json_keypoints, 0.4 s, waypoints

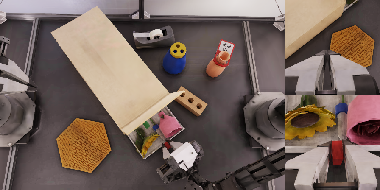R -94 -94 41, 63 47 -61, 60 -80 0, 12. L 1 225 342, 0 -57 -82, -100 0 0, 0. Camera -148 -5 773, 30 0 -95, 1 -100 1
{"right": {"points": [-170.6, -151.0, 113.7, -104.0, -81.2, 40.6, -84.9, -106.9, 40.5]}, "left": {"points": [1.1, 293.6, 440.7, -8.8, 224.9, 342.3, 11.2, 224.8, 342.4]}}

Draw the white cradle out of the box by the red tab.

{"right": {"points": [-228.0, -196.7, 124.3, -165.7, -133.3, 42.8, -150.7, -153.2, 42.5]}, "left": {"points": [1.0, 293.6, 440.7, -8.9, 225.0, 342.2, 11.1, 225.0, 342.3]}}
